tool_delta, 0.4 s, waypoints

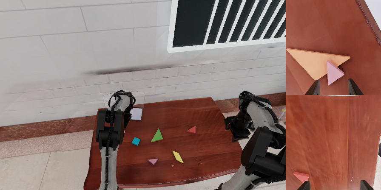R 438 690 385, -1 100 -1, 5 -1 -100, 66. L -149 787 501, -23 97 -10, 29 17 94, 38. Camera 824, -2 71 70, 100 2 0

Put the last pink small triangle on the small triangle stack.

R500500500500500500501 L496502518502500501501
